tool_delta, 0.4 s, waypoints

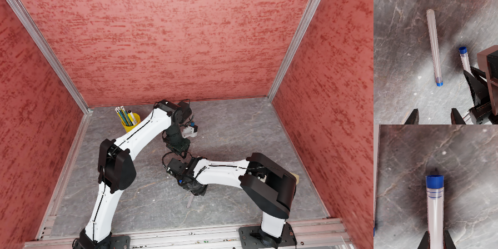R 24 794 278, 7 98 17, 92 1 -39, 14. L -37 690 380, 18 96 -21, 71 -27 -65, 34. Camera 816, -1 79 62, 100 2 0

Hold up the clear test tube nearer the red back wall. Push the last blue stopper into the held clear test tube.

R506502508498500500486 L524495498501510503501
